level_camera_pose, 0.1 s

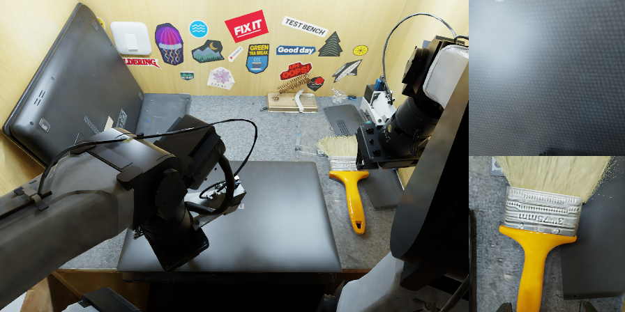R 253 459 365, -2 97 23, 100 0 9, 45. L -81 480 224, 0 98 19, 55 15 -82, 0. Camera 550, 1 77 64, 100 -1 0
R563615341498597523600500509045 L480620306500598519555515418000

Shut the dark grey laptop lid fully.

R563615341498597523600500509046 L479627304499599513542512410000
